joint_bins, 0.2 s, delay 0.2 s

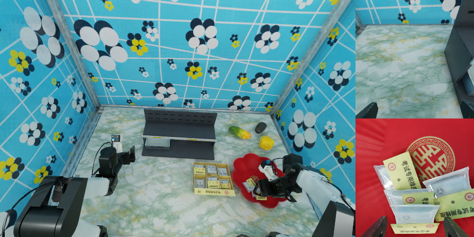R joints -20 80 44 -52 -15 -24, 218 -339 42, 11 22 -97, 8 -97 -21, 64. L joints -1 89 22 43 -2 -2, 388 304 82, 92 2 -40, 3 -100 1, 93. Camera -51 45 797, 67 0 -74, 3 -100 3

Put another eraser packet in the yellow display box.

128 128 128 128 128 128 145 128 128 128 128 128 128 255
